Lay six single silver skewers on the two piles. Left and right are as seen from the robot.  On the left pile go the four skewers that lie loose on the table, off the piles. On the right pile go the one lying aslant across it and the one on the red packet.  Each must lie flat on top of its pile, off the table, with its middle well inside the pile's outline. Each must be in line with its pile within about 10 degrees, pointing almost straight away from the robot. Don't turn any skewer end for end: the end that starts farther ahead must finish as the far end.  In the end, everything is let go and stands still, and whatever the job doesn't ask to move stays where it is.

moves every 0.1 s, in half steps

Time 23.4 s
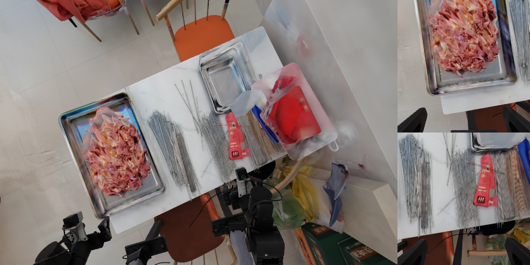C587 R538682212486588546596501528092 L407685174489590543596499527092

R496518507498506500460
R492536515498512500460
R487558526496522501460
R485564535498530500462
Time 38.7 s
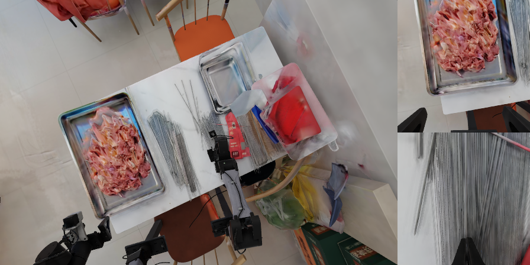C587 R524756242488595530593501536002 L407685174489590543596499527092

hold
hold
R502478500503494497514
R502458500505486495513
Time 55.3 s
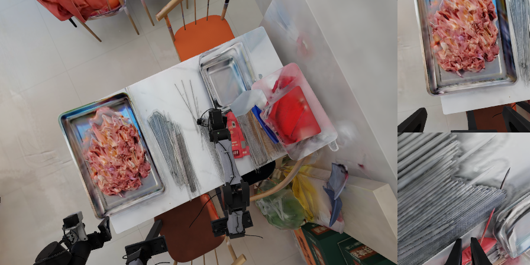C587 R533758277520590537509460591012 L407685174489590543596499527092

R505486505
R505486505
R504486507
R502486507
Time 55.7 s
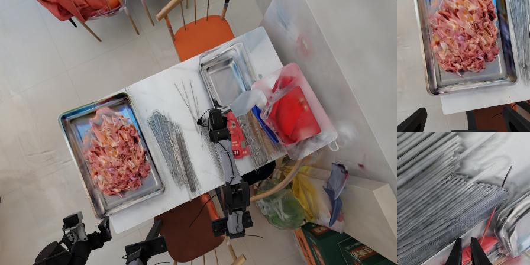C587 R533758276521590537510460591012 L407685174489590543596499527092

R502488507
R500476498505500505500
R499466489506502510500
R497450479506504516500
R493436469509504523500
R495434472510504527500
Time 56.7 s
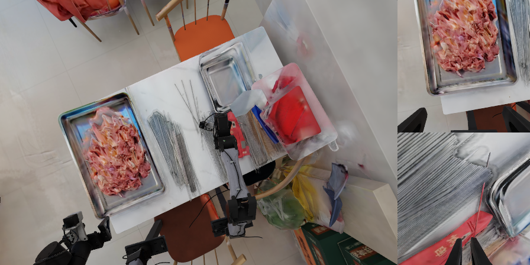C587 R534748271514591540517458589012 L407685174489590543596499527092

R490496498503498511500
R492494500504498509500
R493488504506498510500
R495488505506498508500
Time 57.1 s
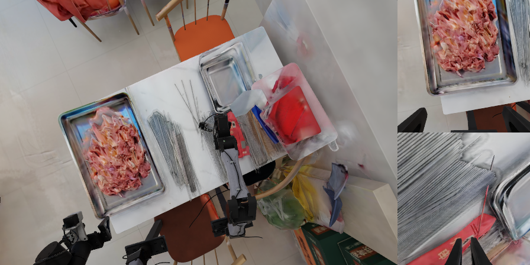C587 R533748270511591539518459590012 L407685174489590543596499527092

R497488505505500505500
R499492506
R497496503
hold
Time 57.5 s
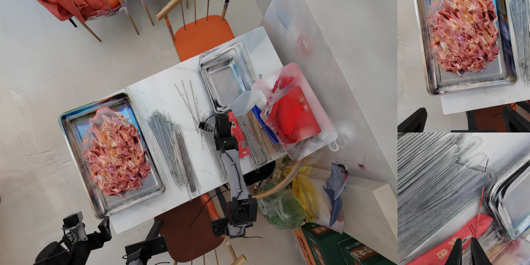C587 R533747270509591541519458589012 L407685174489590543596499527092

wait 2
R518502500505500503500
R533506500509500506500
R560510500514498512500
R572508508519498513500
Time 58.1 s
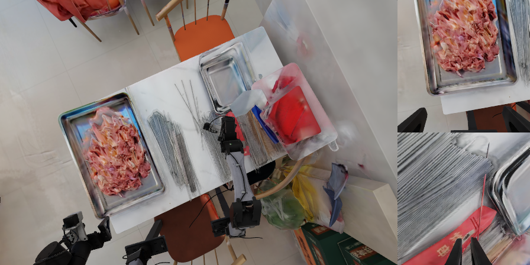C587 R540749269507590543523457587012 L407685174489590543596499527092

R555504512520494511500
R541500516520492511500
R526498519518488509500
R523498516517488508500
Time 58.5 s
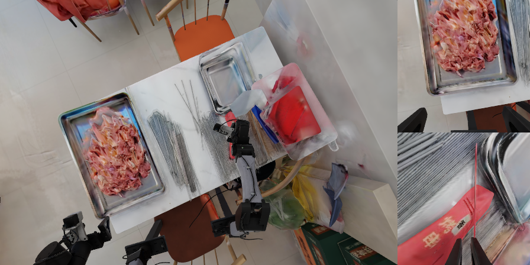C587 R549750269502587550527452583012 L407685174489590543596499527092

R514498512513490505500
R516498510511492505500
R512498509511492505500
R511498507509492504500
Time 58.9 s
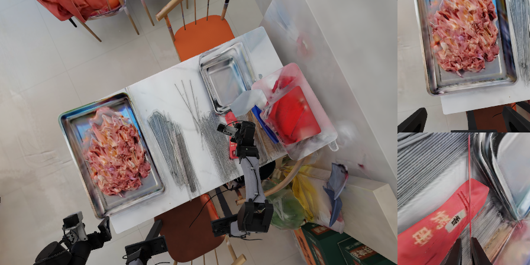C587 R553751270498584554528449581012 L407685174489590543596499527092

R513500505507494504500
R513500505508494502500
R511500505508494502500
R512502503508492502500
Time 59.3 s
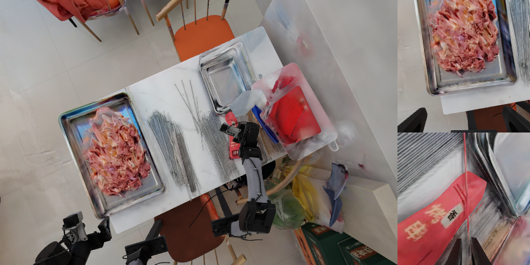C587 R555751270497583556529447580012 L407685174489590543596499527092

R505500503506494501500
R501498502504494501500
R497496503504494499500
R495498503502494499500
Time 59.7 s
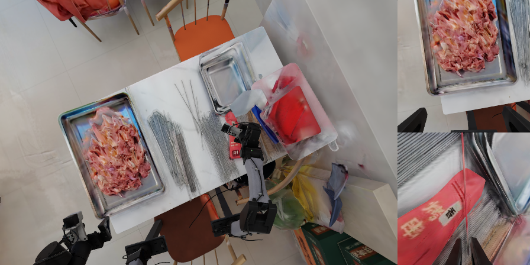C587 R556751270496582557530447579012 L407685174489590543596499527092

R496498501502494499500
R496500501502494499500
hold
hold
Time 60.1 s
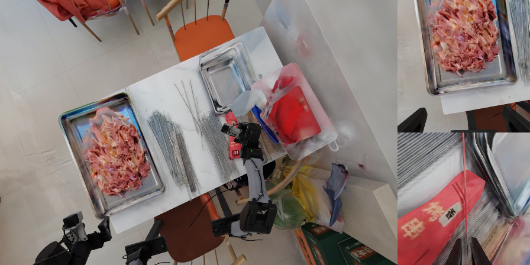C587 R556751270495582558528446579012 L407685174489590543596499527092

hold
hold
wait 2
R502510507
R505518514
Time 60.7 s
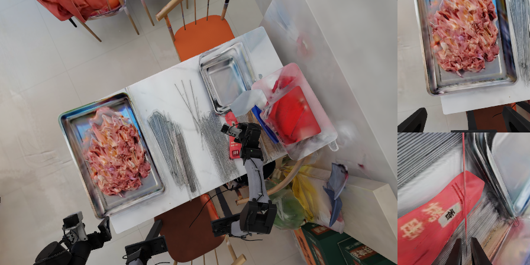C587 R556751271495581558527445579012 L407685174489590543596499527092

R505520514
R506526516
R508532516
R508538518
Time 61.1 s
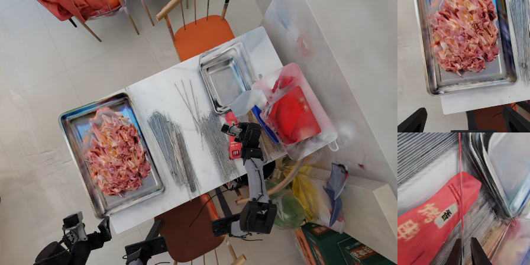C587 R556751272495580559527444578012 L407685174489590543596499527092

R509542521
R509544521
R508536518
R508532518
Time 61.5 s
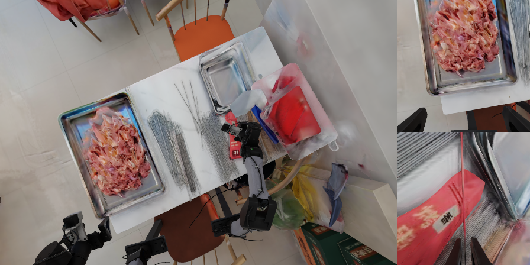C587 R557754273495581559527444579012 L407685174489590543596499527092

R506530518
R506530516
R505530512
R505530512
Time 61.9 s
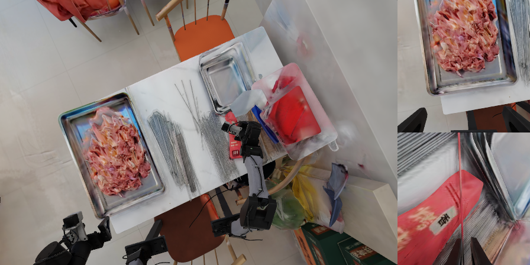C587 R557754273495580559527444578012 L407685174489590543596499527092

R506530510
R506530510
R505526505
R501514502
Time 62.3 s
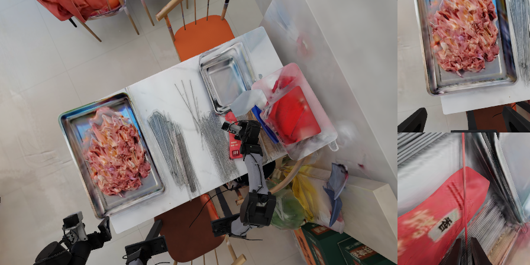C587 R557757274495581558527445579012 L407685174489590543596499527092

R499502504
hold
hold
R499504498
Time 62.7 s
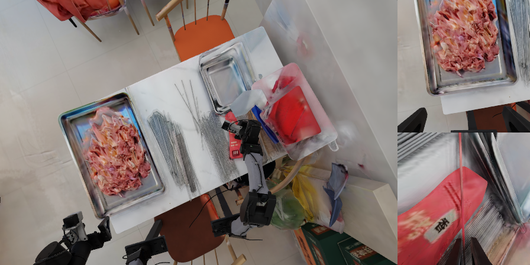C587 R558757275495581558527445579012 L407685174489590543596499527092

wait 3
R499506498
R499508498
R499508498
R499506498
R499506498
R499506498
R499506498
R499506498
R499506496
R499504496
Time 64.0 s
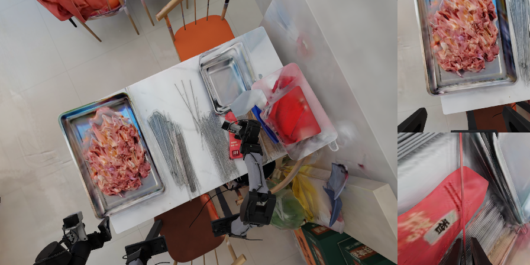C587 R558758275495581559527445579012 L407685174489590543596499527092

R499506496
R499506496
R499504496
R499504496
R499504496
R501506496498500500495
R500508498498500500495
R500506498498500500495
R500504498498500500495
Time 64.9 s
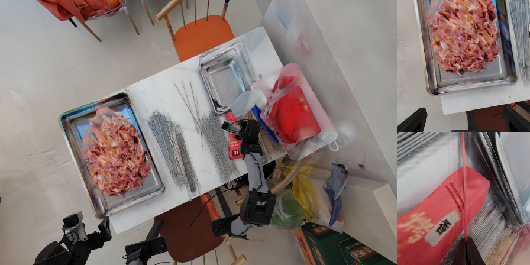C587 R558758275495581558527445579002 L407685174489590543596499527092

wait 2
R499490498499498504500
R497478497500496506500
R494466490502494509504
R491452485503492511500
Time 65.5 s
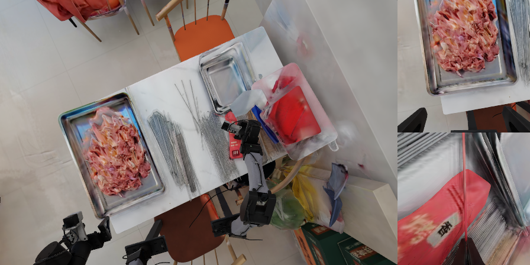C587 R557758275492581558527446579002 L407685174489590543596499527092

R490434473504494509500
R486416464502496507500
R486418472505496505500
R491430487505498503500
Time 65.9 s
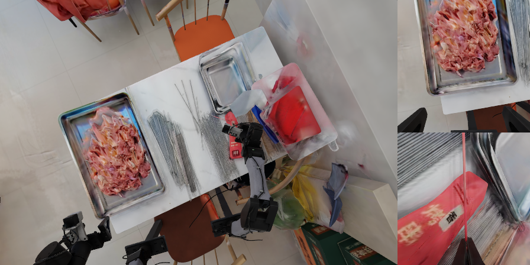C587 R556753271489581558527446580002 L407685174489590543596499527092

R492452492
R494468490
R496466493
R495464495
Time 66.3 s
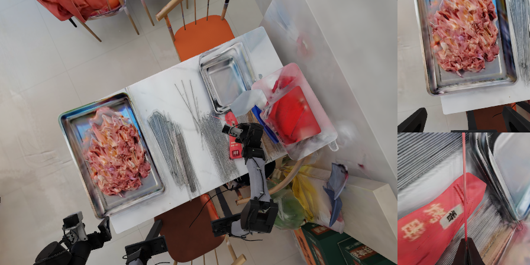C587 R556752270489581557527447580002 L407685174489590543596499527092

R495464497
R496470501
R498482501
hold
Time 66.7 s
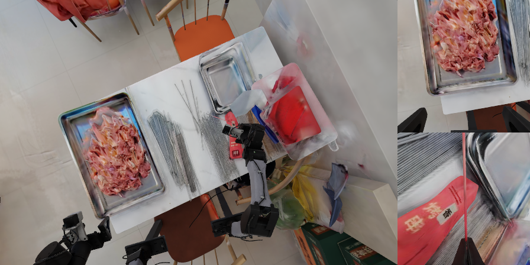C587 R555747270488580559527446579002 L407685174489590543596499527092

hold
hold
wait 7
R486496482495512505500
R473490460489526512500
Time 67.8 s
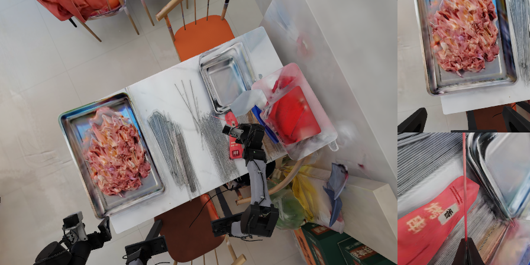C587 R555747269488580558530447579002 L407685174489590543596499527092

R462488439482536516500
R453486424477544517500
R457494423473548518500
R466504421471552517500
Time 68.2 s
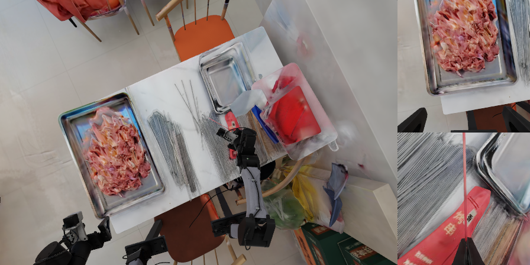C587 R545743261488584553548458577002 L407685174489590543596499527092

R471512419469554517500
R470516414467554517500
R468514414469554517500
R467512416469554517500
